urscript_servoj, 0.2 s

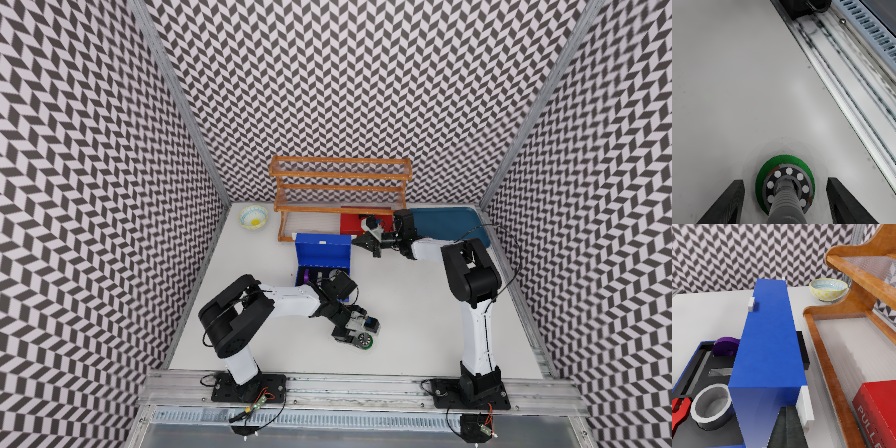R joints 19 125 77 17 -61 -28, 438 4 121, 10 96 -25, 99 -10 -1, 0. L joints -49 97 46 -15 40 57, 136 -19 52, -29 -65 -70, -91 42 -1, 58. Camera -139 46 908, 64 3 -77, 3 -100 -1
servoj([0.3302, 2.1884, 1.3524, 0.2967, -1.0697, -0.4930]) # right
rq_move(255) # right
servoj([-0.8624, 1.7000, 0.7994, -0.2564, 0.6904, 0.9925]) # left
rq_move(95) # left

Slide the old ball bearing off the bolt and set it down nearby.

servoj([-0.8779, 1.7173, 0.7783, -0.2119, 0.6581, 0.9523]) # left
rq_move(98) # left
